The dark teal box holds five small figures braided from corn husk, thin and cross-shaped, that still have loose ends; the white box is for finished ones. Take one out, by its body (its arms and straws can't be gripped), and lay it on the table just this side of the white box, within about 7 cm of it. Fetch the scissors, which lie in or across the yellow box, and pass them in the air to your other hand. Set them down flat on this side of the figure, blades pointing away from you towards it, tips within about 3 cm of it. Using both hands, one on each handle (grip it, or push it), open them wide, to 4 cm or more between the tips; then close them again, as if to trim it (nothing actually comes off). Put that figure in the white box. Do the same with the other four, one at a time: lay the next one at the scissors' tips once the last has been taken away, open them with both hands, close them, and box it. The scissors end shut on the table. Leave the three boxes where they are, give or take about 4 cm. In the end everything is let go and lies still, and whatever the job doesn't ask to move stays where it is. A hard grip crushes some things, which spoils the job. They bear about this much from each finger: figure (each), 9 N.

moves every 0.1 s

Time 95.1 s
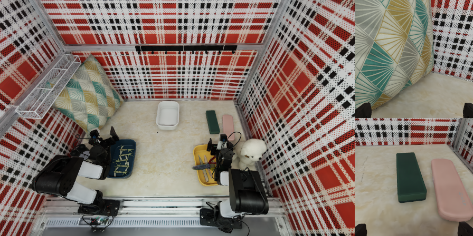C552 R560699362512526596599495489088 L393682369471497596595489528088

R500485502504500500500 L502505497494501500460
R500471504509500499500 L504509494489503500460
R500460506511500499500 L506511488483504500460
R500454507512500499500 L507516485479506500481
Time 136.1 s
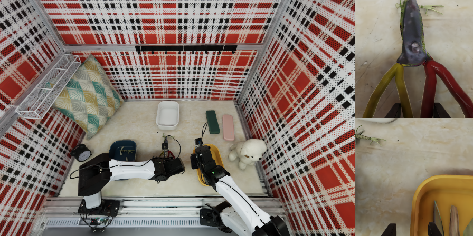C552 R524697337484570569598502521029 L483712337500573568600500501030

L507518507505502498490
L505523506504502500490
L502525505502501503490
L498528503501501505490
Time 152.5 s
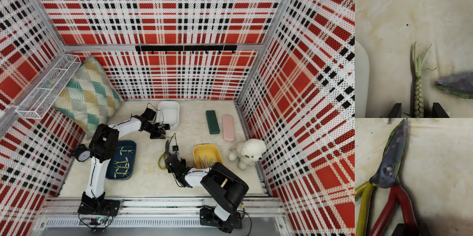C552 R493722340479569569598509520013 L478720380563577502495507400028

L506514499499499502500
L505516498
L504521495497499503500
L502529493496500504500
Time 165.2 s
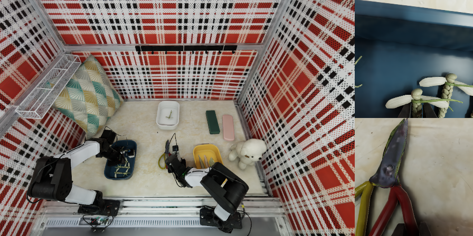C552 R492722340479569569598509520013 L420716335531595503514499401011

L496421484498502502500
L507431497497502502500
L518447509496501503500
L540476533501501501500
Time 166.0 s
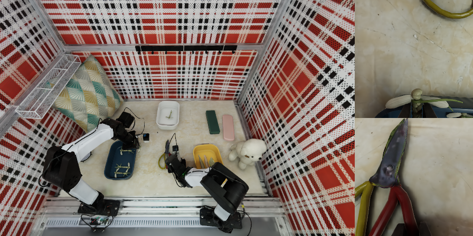C552 R492722340479569569598509520013 L442700350531595504506502400011

L560509551507500500500
L559510547505501501500
L557513542503501502500
L554514539501501502500
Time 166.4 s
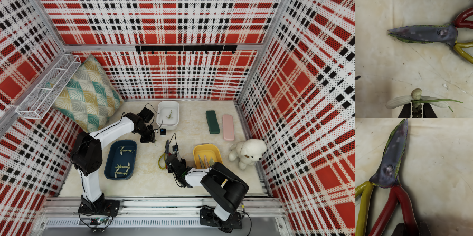C552 R492722340479569569598509520013 L463705363531595505501505400011

L551515536499502503500
L546516533500502503500
L542516530500502503500
L532520525502502502500
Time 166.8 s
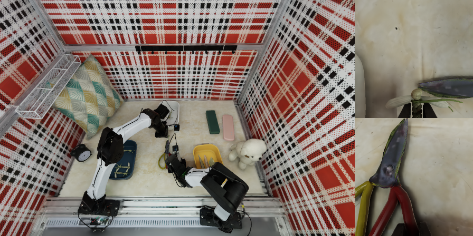C552 R492722340479569569598509520013 L482712375531595505497506400011

L526523524503502501500
L513521517503501500500
L507518514503500500500
L500511508
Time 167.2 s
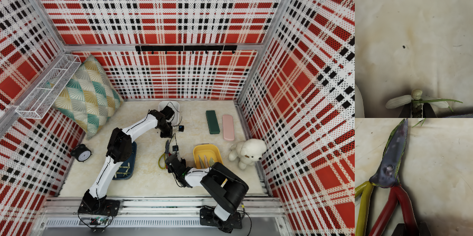C552 R492722340479569569598509520013 L489720379531595504495506400011

L499507506502499500500
L498506505
L499502505
L499501506
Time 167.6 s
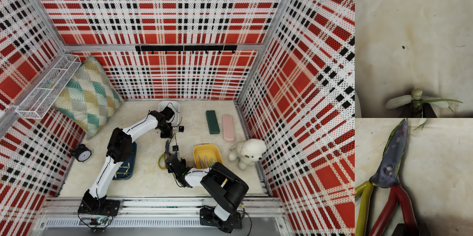C552 R492722340479569569598509520013 L489721379531595505495506400010

L499501506
L499501506
L499501506
L499501505
L499501505
L499501504
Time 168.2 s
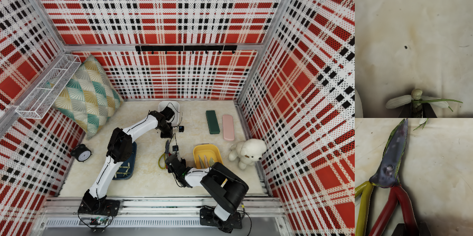C552 R492722340479569569598509520013 L489721380531595506496507400010

L500500503
L500498502
L501497502
L501497501
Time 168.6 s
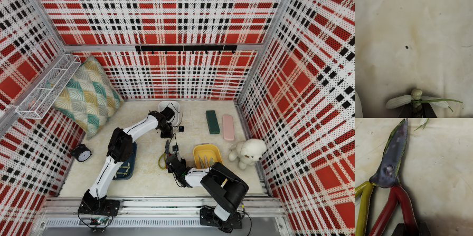C552 R492722340479569569598509520013 L489722380530595506496508400010

L501498500
hold
hold
hold
L499500499500501501515
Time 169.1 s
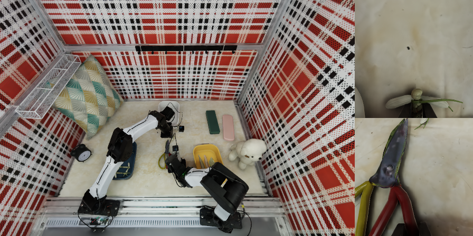C552 R492722340479569569598509520013 L489722380531595506496508400014

L499500499500501501515
L499474498501500499508
L499447498503499498500
L501433504508490490500
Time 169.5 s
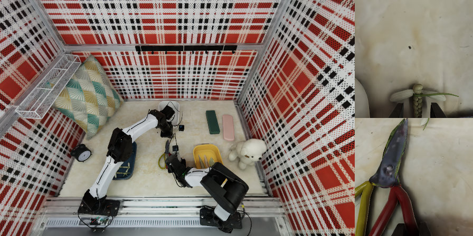C552 R492722340479569569598509520013 L489718381531595507497508400025

L502424510514482482500
L499437502514477479507
L501453497514476478507
L500470490512474478505
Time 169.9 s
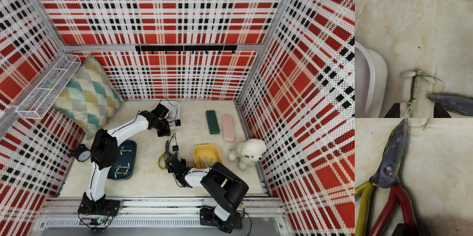C552 R492722340479569569598509520013 L486704377541589522519515403031

L498479484510472478500
L497477478510469476500
L498469476512466473500
L493465473513459470500
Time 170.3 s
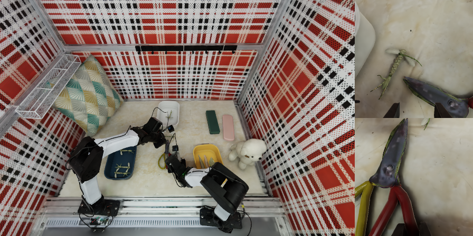C552 R492722340479569569597510520013 L480706364544582537548513413032

L488465470513454467500
L485471462512453466500
L483478457512453465500
L491508468508471479500
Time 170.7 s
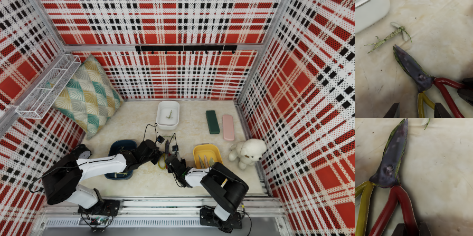C552 R492722340479569569597510520013 L475706344544569558578504437032

L497536481503489493500
L498539497501497500500
L497533499501501502500
L497515500502500500500
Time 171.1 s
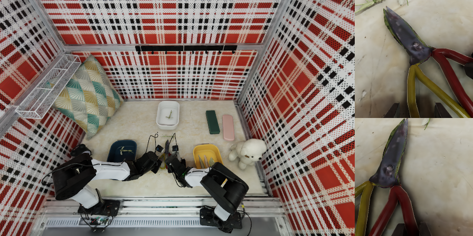C552 R492722340479569569597510520013 L473720340539571558581503441032

L499504502503500499500
L497508500502501501500
L492514497500502504500
L488513501500505504500
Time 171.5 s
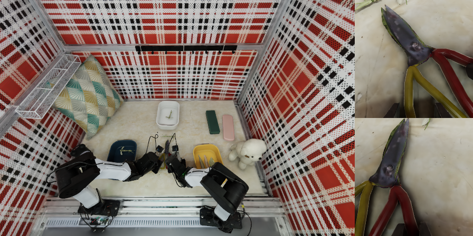C552 R492722340479569569597509521013 L473721340540570559581503441032

L484511503500507505500
L481508508500508505500
L482505509501509504500
L484502510501510503500
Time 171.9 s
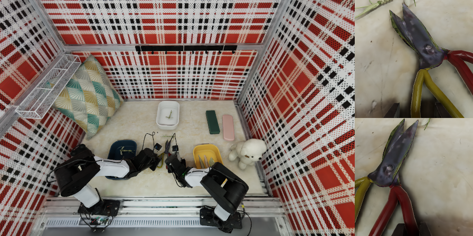C552 R492722340479569569597509520013 L470722345543570557578503437032

L485500511501510502500
L485499513501506502500
L485497515502502502500
L490497510
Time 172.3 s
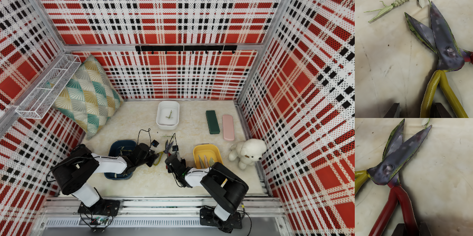C552 R492722340479569569597509520013 L465722350544570556576504435032

L495497506
L498497502
L499498502
L499497502
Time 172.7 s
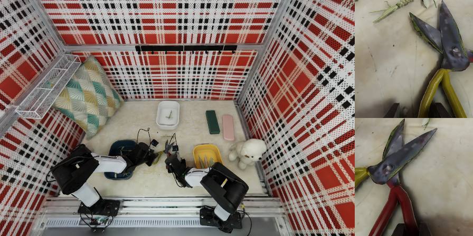C552 R492722340479569569597509520013 L465722350543570556576505435032

L499498502
L499498501
L499498501
L499498501
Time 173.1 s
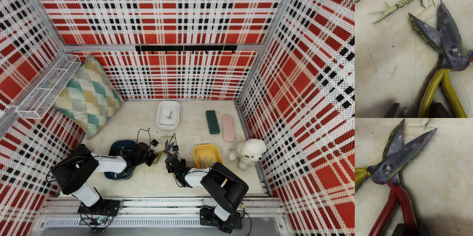C552 R492722340479569569597509520013 L465722351544570556575506434032

L499498501
L499498501
L500498500
hold
L500498500
L500498500
hold
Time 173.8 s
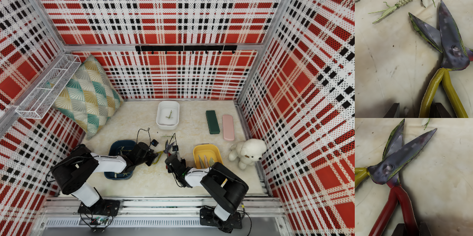C552 R492722340479569569597509520013 L465722351544571556575506434032

hold
hold
hold
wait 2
L508500491494499492492
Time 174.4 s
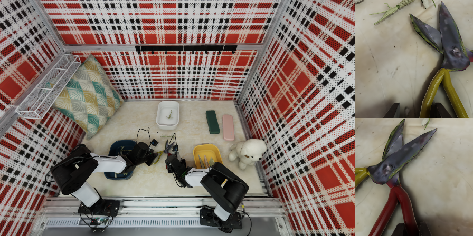C552 R492722340479569569597509520013 L465721351544570556575506435031

L516500481488498485492
L521500474486497483495
L522501471486498484500
L523502471490498489500
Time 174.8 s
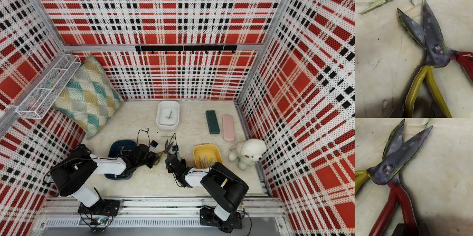C552 R492722340479569569597509520013 L468721346549571551577492437025

L521503473493497493500
L520503475496498496500
L518504478497498498500
L511503486
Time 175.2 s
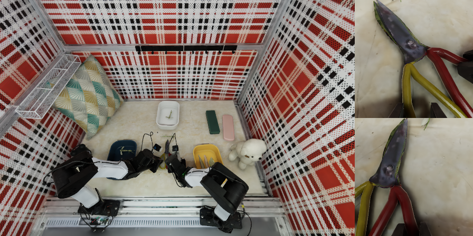C552 R492722340479569569597509520013 L473721339551570550578486439025

L509503488498502499500
L506503491498503500500
L503502493499502501500
L509487496501503497505
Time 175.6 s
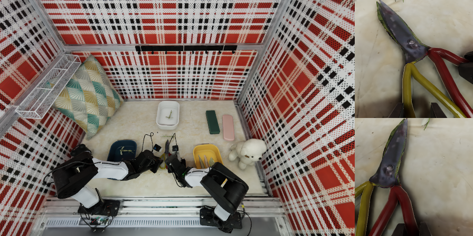C552 R492722340479569569597509520013 L473721339549570552580487441025

L515472499504503492505
L517460502505503490500
L518454503506503490500
L504484493494517510500
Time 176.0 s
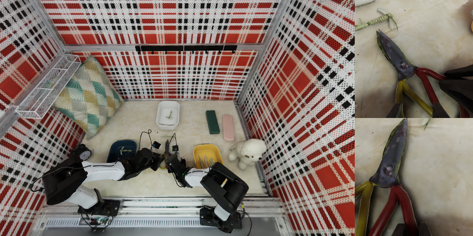C552 R492722340479569569597509520013 L477710340556563554577485438029

L489517481484532530500
L493523499486545536500
L497521518491553533500
L500517528493552528500
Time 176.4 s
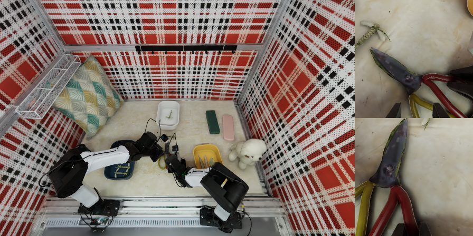C552 R492722340479569569597509520013 L479707350551579533555500417029

L500512529493549524500
L499510522493544522500
L498510520492539521500
L495514515491535520500
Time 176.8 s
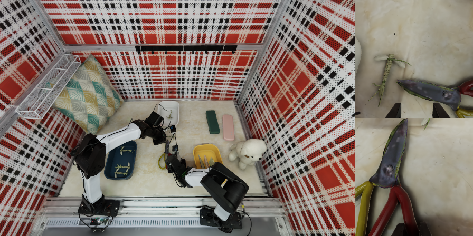C552 R492722340479569569597509520013 L482704366544588518520510402029

L494516513490531519500
L494518510489527517500
L494517508489524515500
L497518508492520512500
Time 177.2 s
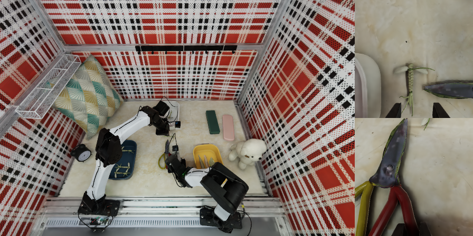C552 R492722340479569569597509520013 L485704376536593509497511401029

L499520508495517510500
L501529503495510507500
L503536500495505504500
L500535495494502503500
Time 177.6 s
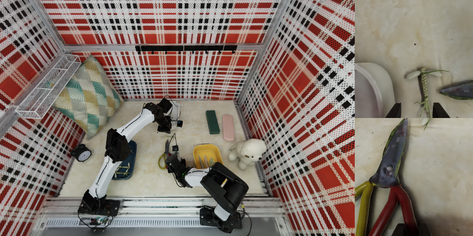C552 R492722340479569569597509520013 L487706381533594507485513402029

L500528494494501502500
L501523494495501502500
L501521495495501502500
L500521494495501502500
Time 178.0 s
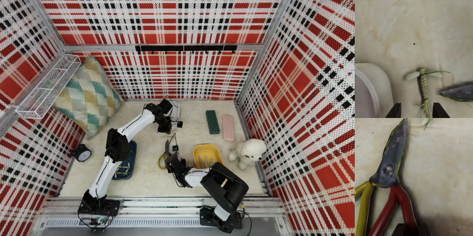C552 R492722340479569569597509520013 L487707382533594507485513402029

L500521494495501502500
L500519494495501501500
L500513495496501501500
L501506496
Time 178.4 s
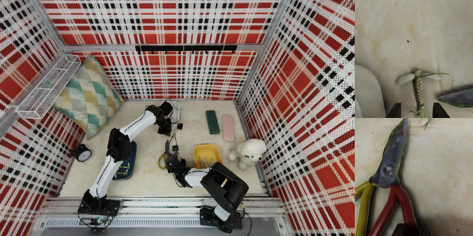C552 R492722340479569569597509520013 L487713381530595504485509402029

L502500497
L501497498
L501496499
L501496500
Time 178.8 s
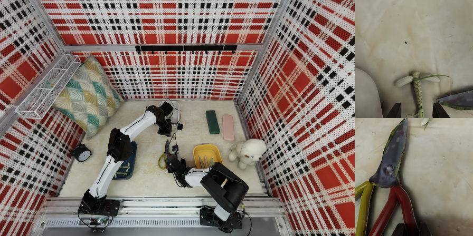C552 R492722340479569569597509520013 L487713380531595503484508402029

L501496500
L501496501
L500498501
hold
hold
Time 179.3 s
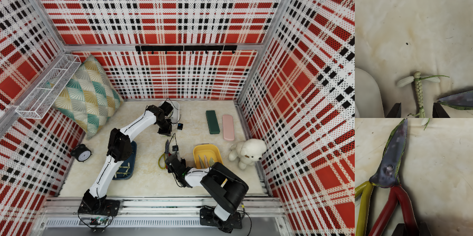C552 R492722340479569569597509520013 L487713380531595503484508402029

L504504505502495499500
L507509510504490497500
L506517507503489498500
L504518505502489499500
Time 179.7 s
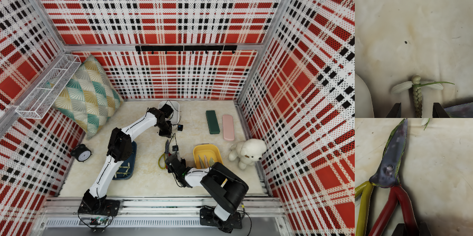C552 R492722340479569569597509520013 L487719380531595503490506401029

L504509505504493499500
L505504504504497499500
L503504501503498500500
L502503500
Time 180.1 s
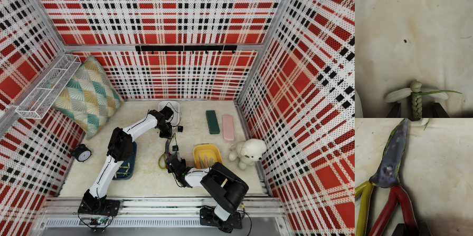C552 R492722340479569569597509520013 L487722380531595503492506400029

L501509498501498501500
L500514497500498502500
L498523495498499503500
L497530493497499504500
